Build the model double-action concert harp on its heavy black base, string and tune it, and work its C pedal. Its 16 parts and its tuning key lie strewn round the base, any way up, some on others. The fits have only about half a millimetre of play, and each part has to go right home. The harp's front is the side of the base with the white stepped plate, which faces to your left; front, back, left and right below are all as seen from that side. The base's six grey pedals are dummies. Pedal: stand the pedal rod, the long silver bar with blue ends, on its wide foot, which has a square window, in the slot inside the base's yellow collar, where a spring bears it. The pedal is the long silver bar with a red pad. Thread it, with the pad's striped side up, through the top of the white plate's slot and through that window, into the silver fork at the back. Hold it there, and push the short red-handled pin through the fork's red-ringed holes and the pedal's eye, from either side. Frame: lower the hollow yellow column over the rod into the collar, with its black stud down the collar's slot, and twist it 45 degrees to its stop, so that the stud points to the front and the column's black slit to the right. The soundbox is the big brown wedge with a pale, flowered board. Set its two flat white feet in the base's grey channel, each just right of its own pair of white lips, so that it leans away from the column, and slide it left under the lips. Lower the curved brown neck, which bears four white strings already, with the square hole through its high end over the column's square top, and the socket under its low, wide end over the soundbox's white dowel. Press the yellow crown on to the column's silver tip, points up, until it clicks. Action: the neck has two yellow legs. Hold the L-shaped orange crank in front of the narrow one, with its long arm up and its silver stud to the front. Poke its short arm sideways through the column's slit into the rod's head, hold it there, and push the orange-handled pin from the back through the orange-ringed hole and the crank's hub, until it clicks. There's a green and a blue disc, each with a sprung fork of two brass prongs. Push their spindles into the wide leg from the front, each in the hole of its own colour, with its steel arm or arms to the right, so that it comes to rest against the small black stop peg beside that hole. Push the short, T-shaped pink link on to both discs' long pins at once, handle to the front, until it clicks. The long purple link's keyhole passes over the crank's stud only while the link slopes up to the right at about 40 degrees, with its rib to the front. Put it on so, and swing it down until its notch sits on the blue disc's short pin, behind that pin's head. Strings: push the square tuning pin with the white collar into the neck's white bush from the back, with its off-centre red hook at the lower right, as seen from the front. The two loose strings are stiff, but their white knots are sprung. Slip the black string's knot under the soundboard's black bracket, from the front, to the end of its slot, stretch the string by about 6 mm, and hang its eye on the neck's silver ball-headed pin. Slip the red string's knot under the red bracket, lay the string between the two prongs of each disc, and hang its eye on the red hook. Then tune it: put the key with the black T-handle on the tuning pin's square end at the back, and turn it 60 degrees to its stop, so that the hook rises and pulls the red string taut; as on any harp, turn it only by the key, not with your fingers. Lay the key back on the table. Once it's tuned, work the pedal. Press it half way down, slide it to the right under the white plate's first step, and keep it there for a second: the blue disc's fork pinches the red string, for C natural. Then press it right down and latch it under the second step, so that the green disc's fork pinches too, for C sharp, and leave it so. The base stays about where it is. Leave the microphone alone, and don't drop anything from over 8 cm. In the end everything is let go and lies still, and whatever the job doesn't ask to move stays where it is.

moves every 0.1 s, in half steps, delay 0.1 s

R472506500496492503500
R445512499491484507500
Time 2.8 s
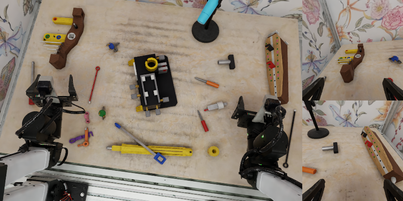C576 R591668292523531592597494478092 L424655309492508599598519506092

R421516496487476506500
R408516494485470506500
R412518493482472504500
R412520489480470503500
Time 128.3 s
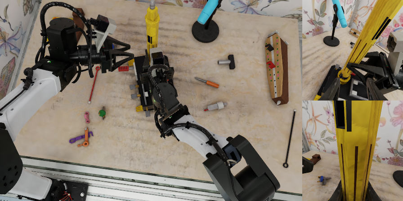C576 R503648329482501598598501518030 L486640322594525522530463412042

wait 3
R498500500
R496502501
R496504501
R496504501
hold
R496498499
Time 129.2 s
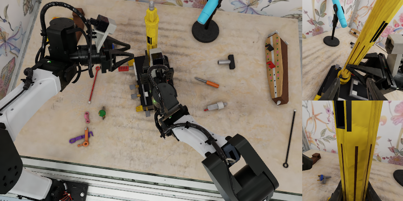C576 R502649329482502598598500518030 L486640322594525522530463412042

R498496498
R498496498
R498502498
R496506499
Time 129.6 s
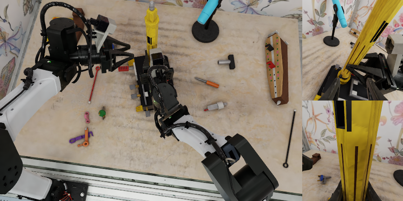C576 R502649329482501598598501518030 L486640322594525522530463412042

R500508500502494500490
R503510504502490500490
R503510504502496500490
R498512500500504500490
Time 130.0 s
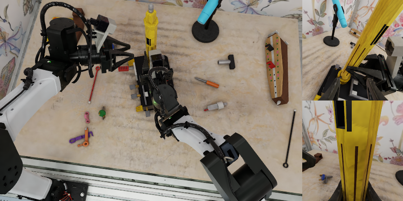C576 R502649328480500598598501520030 L486640322594525522530463412042

R500514500498510500490
R504514501498516500490
R504512501498508500490
R504512503500500498490
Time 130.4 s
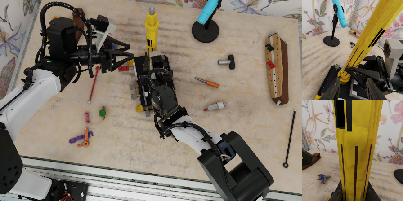C576 R502651329483500599599501517030 L486640322594525522530463412042

R503512504
R505514505
R503512504
R504510503
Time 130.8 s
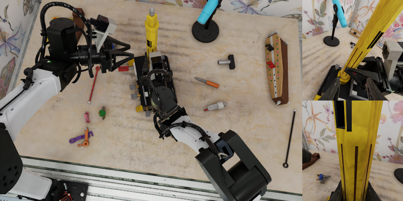C576 R502652329483499599599501517030 L486640322594525522530463412042

R503510504
R503510504
R503510504
R503510504
R500510502
R498508502
R498508502
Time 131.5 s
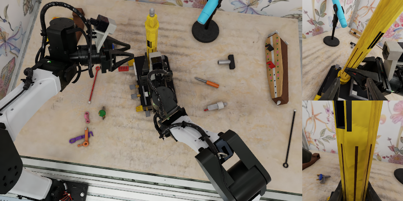C576 R502652329483499599599501517030 L486640322594525522530463412042

R498508502
R498508500
R498508502
R498508502
R498508502
R498508500
R498508502
R500514502
R500520502
R500522502
R500520502
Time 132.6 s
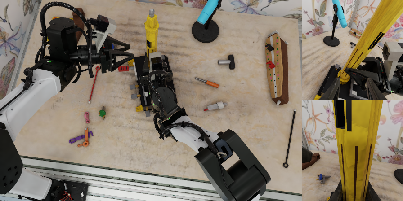C576 R502652328483498599599501517030 L486640322594525522530463412042

R498520502
R498520502494498499490
R500512502
hold
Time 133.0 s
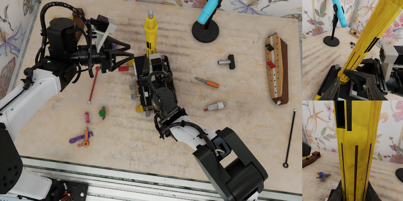C576 R502654329482498598598500518030 L486640322594525522530463412042

R502504500
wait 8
R500504500496492501490
R500504500498482498490
R498504500498470498490
R496504499498464498490
R496504499498460498490
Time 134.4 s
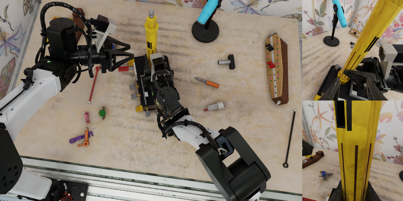C576 R502654329472498596596501528030 L486640322594525522530463412042

R496504499498460498490
R494504497497460496490
R496504497497460496490
R496504497499460496490
